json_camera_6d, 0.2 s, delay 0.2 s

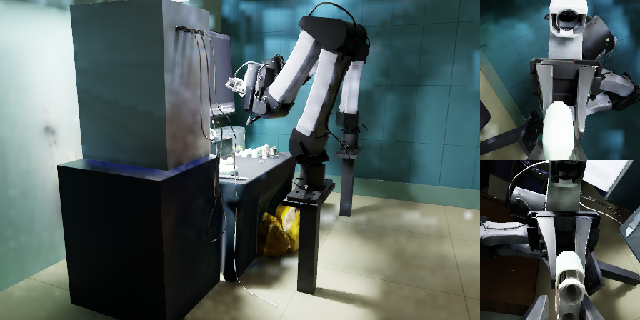R 101 -217 1217, -22 33 -92, -39 83 39, 27. L 87 -204 1185, 30 -26 92, 37 -86 -36, 20. Camera 270, 0 -98 -21
{"right": {"position": [0.101, -0.217, 1.217], "rotation": [-0.893, -0.447, 0.056, -0.393, 0.833, 0.390], "gripper": 0.027}, "left": {"position": [0.087, -0.204, 1.185], "rotation": [-0.883, -0.442, 0.159, 0.365, -0.859, -0.359], "gripper": 0.020}}

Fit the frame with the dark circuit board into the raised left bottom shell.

{"right": {"position": [0.089, -0.219, 1.234], "rotation": [-0.887, -0.450, 0.102, -0.372, 0.829, 0.418], "gripper": 0.026}, "left": {"position": [0.072, -0.205, 1.179], "rotation": [-0.890, -0.442, 0.115, 0.380, -0.856, -0.350], "gripper": 0.009}}
